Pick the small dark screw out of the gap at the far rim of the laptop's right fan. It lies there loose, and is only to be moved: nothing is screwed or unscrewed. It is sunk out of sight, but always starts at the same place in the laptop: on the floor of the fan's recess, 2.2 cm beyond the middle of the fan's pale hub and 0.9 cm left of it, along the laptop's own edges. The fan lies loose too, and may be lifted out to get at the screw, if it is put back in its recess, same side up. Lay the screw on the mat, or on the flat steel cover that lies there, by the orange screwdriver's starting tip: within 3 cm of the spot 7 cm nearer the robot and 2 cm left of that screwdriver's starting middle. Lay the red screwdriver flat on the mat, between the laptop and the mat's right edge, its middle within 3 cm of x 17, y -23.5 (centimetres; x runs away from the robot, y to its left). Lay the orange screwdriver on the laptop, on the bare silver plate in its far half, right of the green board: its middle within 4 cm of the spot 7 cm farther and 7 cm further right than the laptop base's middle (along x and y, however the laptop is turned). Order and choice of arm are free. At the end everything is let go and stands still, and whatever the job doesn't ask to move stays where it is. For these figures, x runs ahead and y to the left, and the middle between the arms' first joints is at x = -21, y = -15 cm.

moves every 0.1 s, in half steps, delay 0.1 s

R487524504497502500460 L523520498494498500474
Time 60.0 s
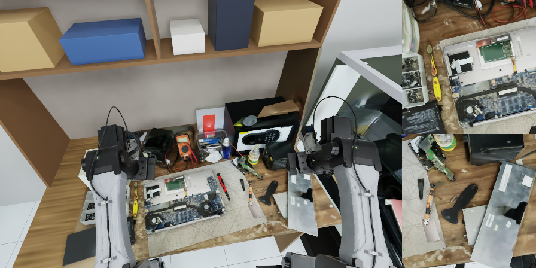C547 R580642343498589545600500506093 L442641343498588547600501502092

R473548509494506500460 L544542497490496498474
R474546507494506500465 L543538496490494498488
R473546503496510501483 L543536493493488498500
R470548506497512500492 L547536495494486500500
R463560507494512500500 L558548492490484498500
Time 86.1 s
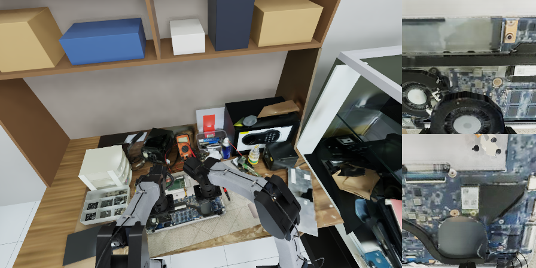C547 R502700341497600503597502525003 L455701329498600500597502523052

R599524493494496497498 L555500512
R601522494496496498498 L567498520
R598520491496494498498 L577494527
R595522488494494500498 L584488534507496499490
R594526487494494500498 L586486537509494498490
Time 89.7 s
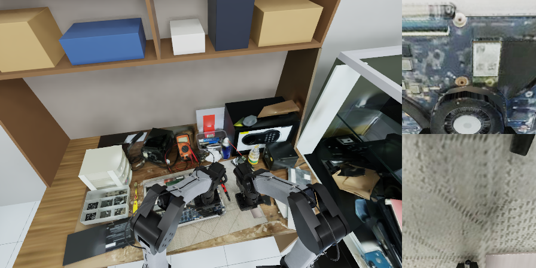C547 R543714337498600501596502527015 L499709338498600500597502523052

R498440504 L500506497
R495438510507500502500 L499504499
R477428551521498508522 L497506494
R469428570527496508522 L497506494
R467432574525496507510 L497506494
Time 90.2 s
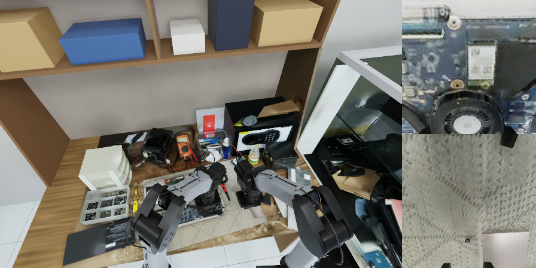C547 R542707340497600503596503527036 L500709338498600501597502523052

R466452578524496505500 L496508496
R466472578520496504500 L495508494
R466488575515494502500 L495508494
R472490561514494501500 L495506494
R475490556514496501500 L493506493
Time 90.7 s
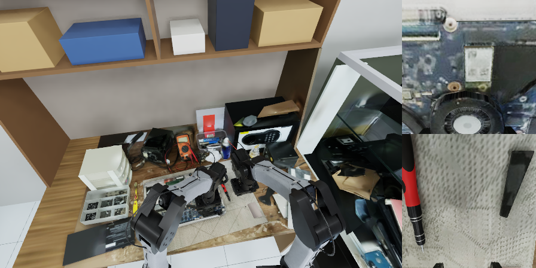C547 R537704353493599512596504529036 L500709339498600501597502523052

R478490550514496501500 L493506493
R480490549514496501500 L493506493
R483490543511496500500 L493506493
R484488539510498499500 L493506493
R484488536510498499500 L495506491
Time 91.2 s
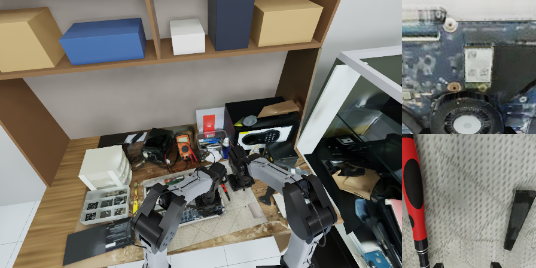C547 R534705359491598516595504530036 L500710338498600501597502523052

R483488535510498499500 L495504494
R486488535513498499500 L497502497
R486488535513498499500
R489486529510498499500
R491486522506498497500
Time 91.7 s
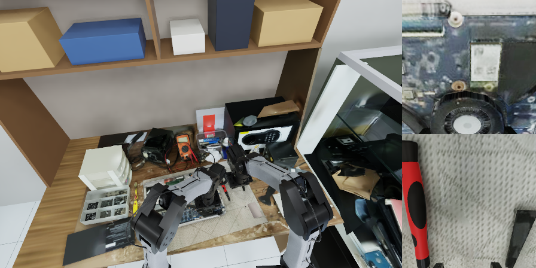C547 R533706362490598518595504530036 L499710338497600500597503523052

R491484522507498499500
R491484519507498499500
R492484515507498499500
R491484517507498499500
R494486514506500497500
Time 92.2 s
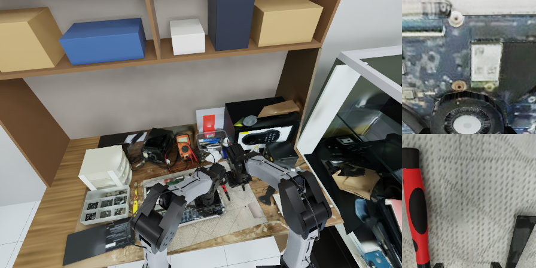C547 R532705364490598520595503531036 L499710338497600500597503523052

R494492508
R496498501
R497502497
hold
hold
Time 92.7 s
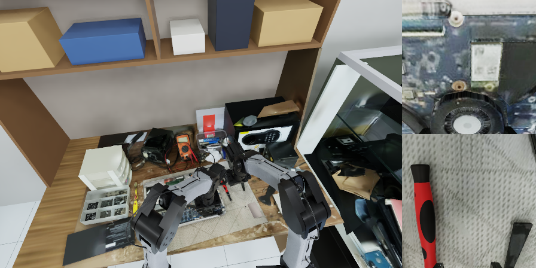C547 R532704365491597522595502531036 L499710338497600500597503523052

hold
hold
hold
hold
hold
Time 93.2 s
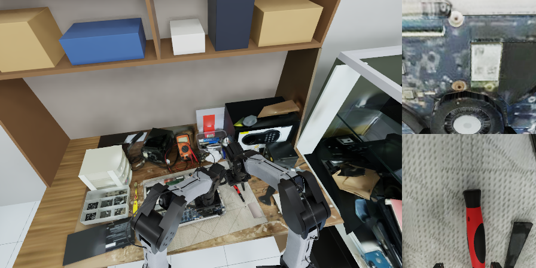C547 R531704365491597522595502531036 L499710338497600500597503523052

L500502500
L501504501
L501504501
L500504500
L500502500500500500514
L500500500500500500512
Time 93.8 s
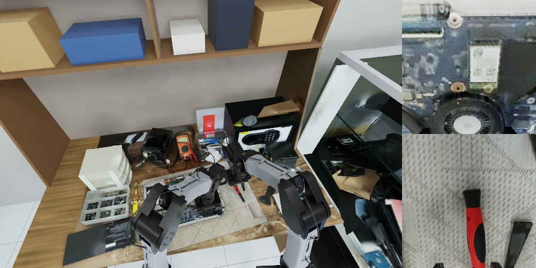C547 R531704365491597522595502531036 L499710338498600500597502523054

L500502500500500500508
hold
R513516491500490500500 L497470503
R525534480500480500500 L496442504
R526536476499480501500 L500438508
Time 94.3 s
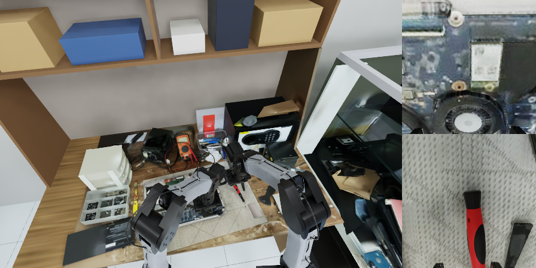C547 R531705365491597522595501532036 L498710337496600498597504523064

R525534474496486498500 L493422525514500495500
R515524489501492501500 L476410525520500495500
R510530490500494503500 L459400524524500497500
R513532485 L454396529533500500500
R513534485 L449400528538502503500
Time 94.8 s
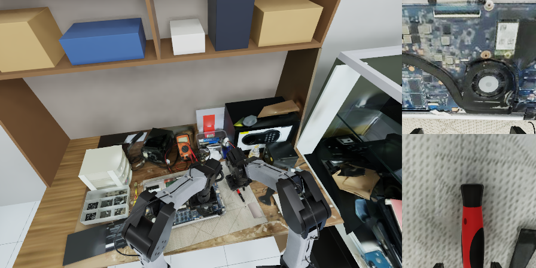C547 R533711363490597523592500539036 L493697336497600502597503523064

R515536486 L445402526539502507500
R515532486 L438406519538500509500
R516526485 L434412514535500511500
R512518486 L436418513533500513500
R513518488 L450438511526500511500
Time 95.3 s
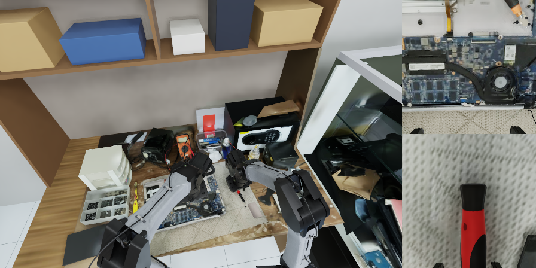C547 R533714363490597522592500539036 L483680338495597523597500523064

R513518488 L457446510522500509500
R512516486 L460452507519500509500
R510514488 L460452507518500508500
R509512489 L464454506518500508500
R509512489 L469458504515498508500
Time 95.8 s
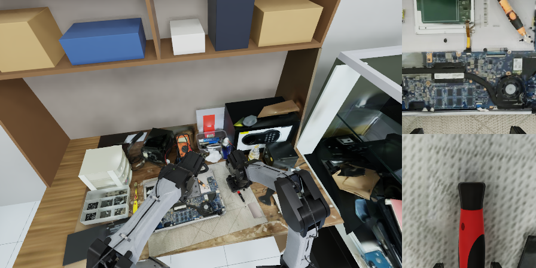C547 R534714363489597522592502540036 L478674338492594532597500523064

R509512489 L473462503514498506500
R509512489 L474464505513498505500
R509512489 L476462506513498505500
R509512489 L476462506513498505500
R509512489 L477462508514498503500
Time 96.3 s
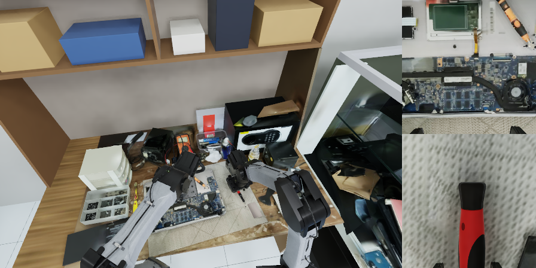C547 R534714363488597522592502540036 L475671338490593536597501523064

R509512489 L481464506514498503500
R509512489 L484468506511498503500
R509512489 L487472507508498503500
R509512489 L490474507508498503500
R509512489 L490474507508498503500
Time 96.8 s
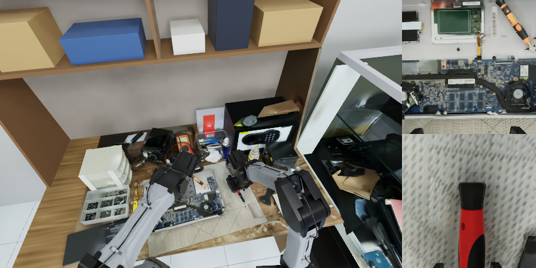C547 R534714363488597522592502540036 L474670338490592538597501523064

R509512489 L490474507508498503500
R509512489 L493476507508498500500
R509512489 L494482505507500499500
R509512489 L497490503
R509512489 L500496503
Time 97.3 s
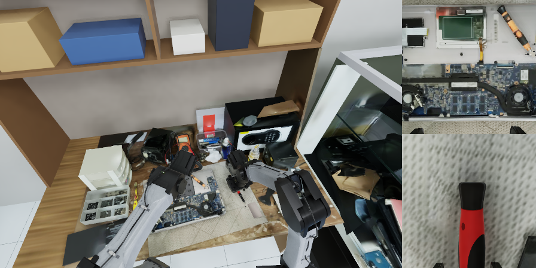C547 R534714363488597522592502540036 L472667339489591541597502524064

R509512489
R509512489
R509512489
R505504493
R501498499
R501498499497502497464
R500496503499502499464
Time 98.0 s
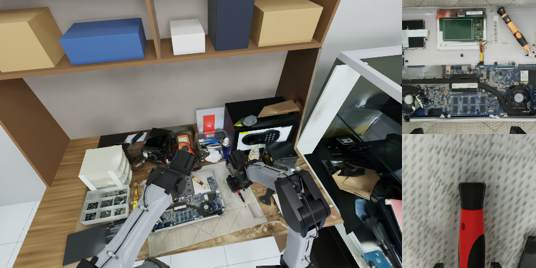C547 R534714363489597522592502540025 L472666339489590541597502523064

R499498501499502499488
R499498501499502499487
R499498501499502499487
R497492503
R495486507
R492472518
R489456529
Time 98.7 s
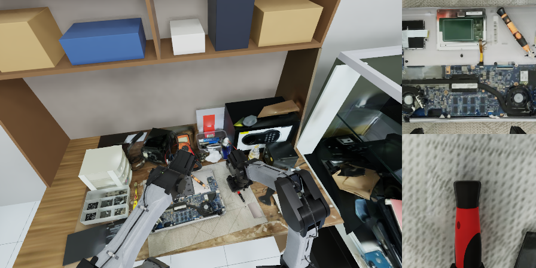C547 R534714362490598519592501540014 L472666339489590541597501523064

R484470550
R477484573510500505490
R484504559508500503490
R491514538506500503490
R493506525508500503490
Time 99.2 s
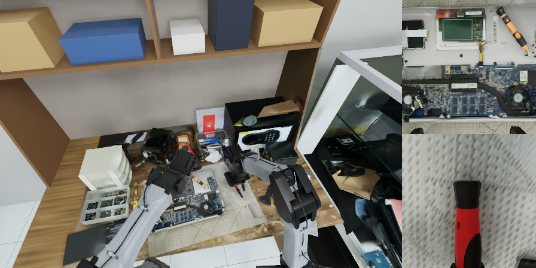C547 R532714369491598518592501539014 L472666339489590541597501523064

R495506518506500503490
R497504511
R498504507
R498504507
R498504507
R498504507501500501519
R498502507501500501519
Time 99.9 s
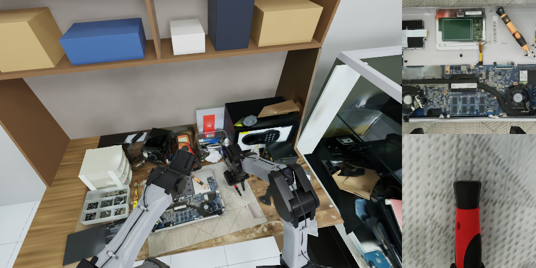C547 R532714370490597520592501539015 L472666339489590541597501523064

R500500506501500501515
R497498500
R499482499
R499468496
R500444492
R500420494
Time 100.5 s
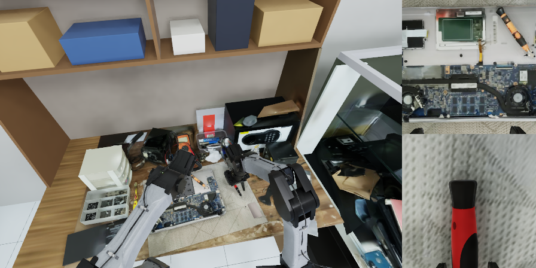C547 R533714369491598517592502539032 L472666339489590541597501523064

R497384497513498505528
R493350501522498509528
R496334484531498513513
R502338460535498514500
R508352435531500513500
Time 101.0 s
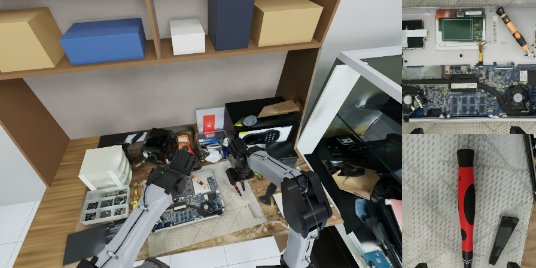C547 R535694364489597523592502539059 L472666339489590541597501523064

R516374414525500509500
R513388411524500508500
R515392410524500508500
R509422440517502506500
R506456468511502503500
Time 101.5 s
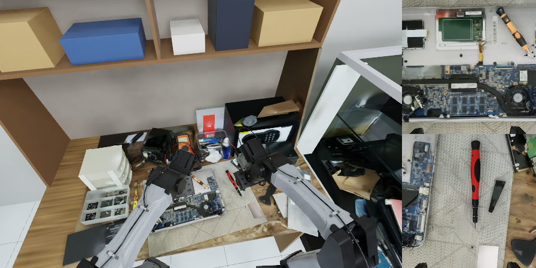C547 R538675349483592534591502541059 L472666339489590541597501523064

R503484486
R502490487
R502490487
R502490490
R503490492
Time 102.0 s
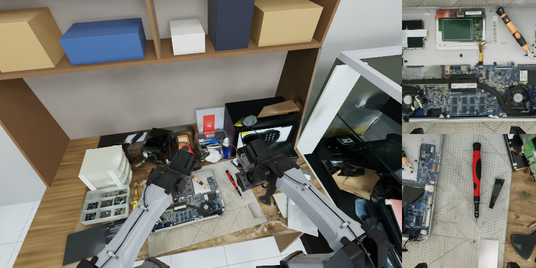C547 R538672347482592536592502540059 L472666339489590541597501523064

R503490494
R502492496
R500496497
hold
hold
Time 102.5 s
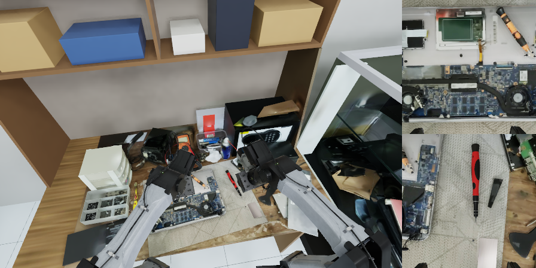C547 R538671346483591537592501540059 L472666339489590541597501523064

hold
hold
hold
hold
hold
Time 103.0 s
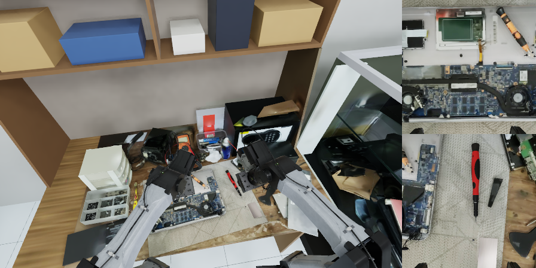C547 R538671346483591537592501540059 L472666339489590541597501523064

hold
hold
hold
hold
hold
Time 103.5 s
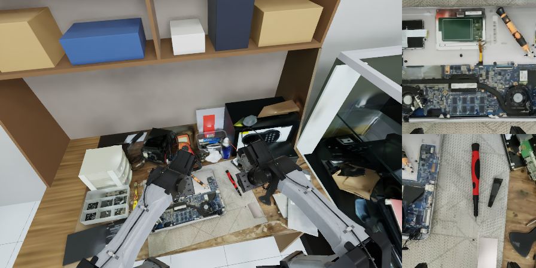C547 R538671346483591537592501540059 L472666339489590541597501523064

done
